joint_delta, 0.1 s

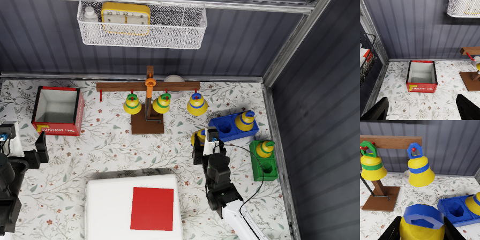R joints 15 73 38 17 12 2, 401 -226 210, 95 6 -30, 6 -100 1, 53. L joints -1 60 63 -24 -1 1, 357 305 337, 93 0 -35, 0 -100 0, 92. Camera 2 -2 1205, 42 -13 -90, -6 -99 12

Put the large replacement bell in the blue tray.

R441513489505416467459 L500500500500500500501
